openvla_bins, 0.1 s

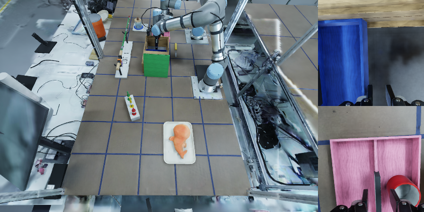R 39 -845 1521, -3 48 88, -5 87 -48, 32. L -24 -584 1378, -4 62 78, 3 -78 63, 22. Camera 1014, 3 -48 -87

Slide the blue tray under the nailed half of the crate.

128 128 128 128 128 128 97 128 130 127 128 128 128 66
